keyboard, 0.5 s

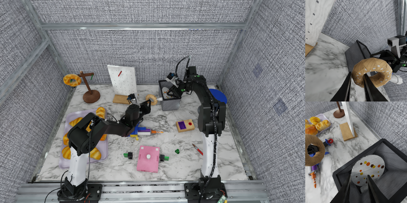R 110 729 669, -68 66 31, 46 6 88, 36. L -29 739 591, 43 15 89, 68 -70 -22, 25. Camera 878, 0 78 63, 100 0 0

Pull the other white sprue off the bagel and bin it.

R> a2 r54 s19 k4 z6 L> x25
